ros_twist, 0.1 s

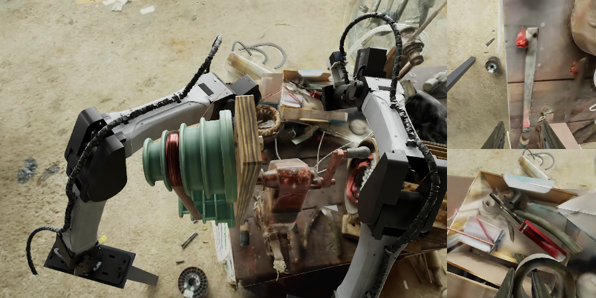R 564 -211 113, 52 29 -81, 43 -90 -5, 19. L 333 24 96, -1 -14 -99, 41 -91 12, 42. Camera -10 -48 790, 45 11 -89, 24 -97 0

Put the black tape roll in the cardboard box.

right_twist: {linear: {x: 0.007, y: 0.005, z: -0.043}, angular: {x: -0.01, y: 0.07, z: 0.03}}
right_gripper: {position: 0.000}
left_twist: {linear: {x: 0.000, y: 0.000, z: 0.000}, angular: {x: 0.00, y: 0.00, z: 0.00}}
left_gripper: {position: 0.042}
